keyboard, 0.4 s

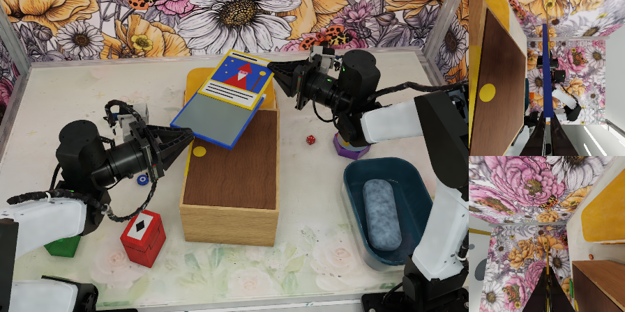R 80 588 689, -82 1 57, -1 100 -2, 3. L -86 587 504, 87 1 49, 1 -100 0, 7. Camera 813, 0 79 61, 100 0 0

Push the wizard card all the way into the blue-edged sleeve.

R> a1 s3 x3 L> x7
